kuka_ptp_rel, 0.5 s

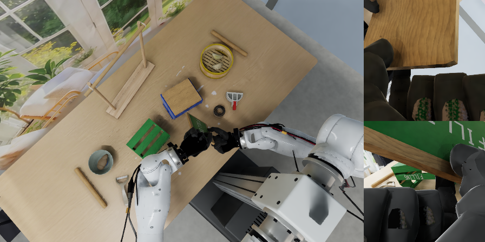R joints -129 -71 75 -114 111 22 -16, 305 -66 137, 99 -3 15, -10 -88 46, 5, tips 4 -142 172, 6 -168 176, 3 -140 115, 13 -136 104, 23 -130 90. L joints 52 -44 -24 -101 96 -33 49, 288 -27 214, -14 -45 -88, -4 -89 46, 5, tips -16 143 178, -17 170 180, -9 137 114, 2 136 103, 13 133 91. Camera 287 129 1130, 12 -16 -98, -75 -66 1

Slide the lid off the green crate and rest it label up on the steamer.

R: PTP_REL {A1 -0.04, A2 0.00, A3 0.10, A4 -0.13, A5 0.07, A6 -0.05, A7 0.03}
R: GRIP(0.0)
L: GRIP(26.4)
L: SET_thumb({thumb_x -8.6, thumb_y -7.3, thumb_z 3.4})
L: SET_index({index_x -6.5, index_y 8.6, index_z 3.6})
